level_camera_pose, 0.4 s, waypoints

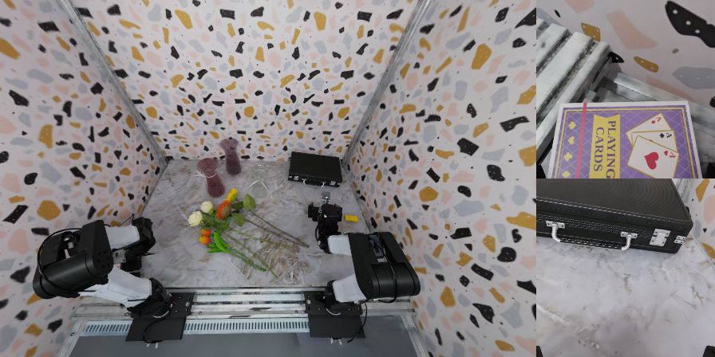R 280 698 429, 25 39 89, 96 -19 -18, 98. L -570 775 165, -71 59 -37, -46 0 89, 98. Camera 793, 2 76 64, 100 -2 0
R570675357525539589596481482098 L358694291429559463454500589098

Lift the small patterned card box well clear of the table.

L357694291428559463454499589083
